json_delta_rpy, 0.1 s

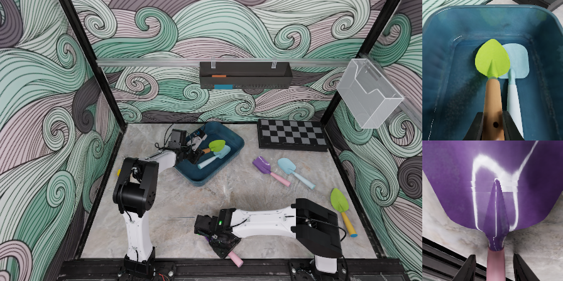R 78 22 20, -3 -3 -100, 67 -75 0, 44. L 483 119 81, 53 -54 -65, -72 -70 0, 23. Camera -127 75 884, 65 -1 -76, -1 -100 0

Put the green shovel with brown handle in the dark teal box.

{"left": {"grip": 0.00}}
